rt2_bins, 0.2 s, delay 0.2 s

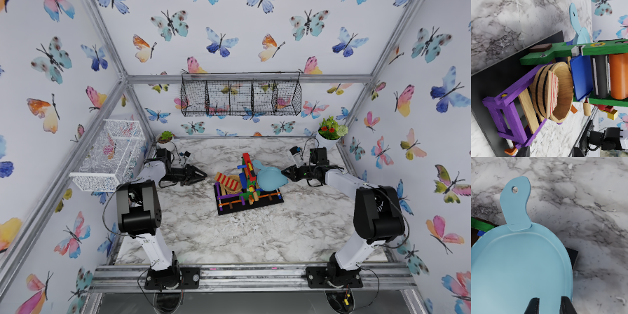R 416 -169 110, 46 62 -64, 54 -77 -36, 16. L 369 209 144, 20 -87 -44, -11 -47 88, 30. Camera -117 68 881, 63 0 -78, -1 -100 0

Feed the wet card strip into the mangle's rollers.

0 128 128 128 128 128 128 210 129 122 126 128 129 128 170
